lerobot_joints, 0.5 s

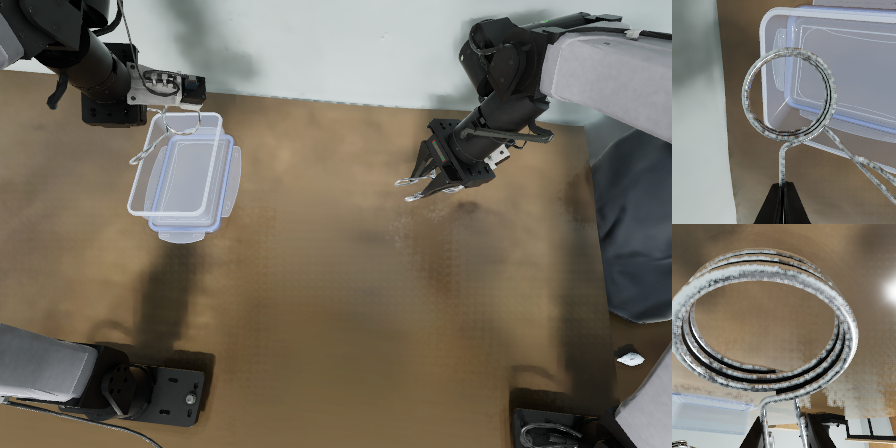R joints 22 119 91 -62 -30 82, 335 -82 76, -18 48 -86, -88 -47 -8, 27. L joints 0 96 81 -53 -13 83, 388 355 158, 35 24 -91, -92 -11 -39, 4. Camera 52 -1 565, 39 9 -92, 10 -99 -5
{"right_j1.pos": 21.6, "right_j2.pos": 118.9, "right_j3.pos": 91.4, "right_j4.pos": -61.6, "right_j5.pos": -30.2, "right_j6.pos": 81.9, "right_grip.pos": 29, "left_j1.pos": 0.2, "left_j2.pos": 96.1, "left_j3.pos": 80.5, "left_j4.pos": -52.6, "left_j5.pos": -12.8, "left_j6.pos": 83.3, "left_grip.pos": 4}

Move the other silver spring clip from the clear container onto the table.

{"right_j1.pos": 21.6, "right_j2.pos": 118.9, "right_j3.pos": 91.4, "right_j4.pos": -61.6, "right_j5.pos": -30.2, "right_j6.pos": 81.9, "right_grip.pos": 0, "left_j1.pos": 0.2, "left_j2.pos": 94.3, "left_j3.pos": 82.6, "left_j4.pos": -54.6, "left_j5.pos": -12.7, "left_j6.pos": 83.8, "left_grip.pos": 0}
